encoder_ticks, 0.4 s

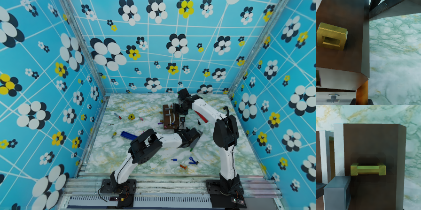R joints 26 124 109 -50 -9 27, 457 -54 113, 31 33 -89, 4 -94 -34, 51. L joints -62 126 84 -13 -51 -46, 357 -75 67, 85 5 -52, 4 -100 -2, 12. Camera -118 69 883, 64 1 -77, 1 -100 -1
2348,3456,3285,1474,1946,2360,51,1343,3480,3007,1898,1466,1523,12

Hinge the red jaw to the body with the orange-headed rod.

2355,3461,3292,1468,1958,2363,11,1342,3481,3012,1894,1465,1523,23
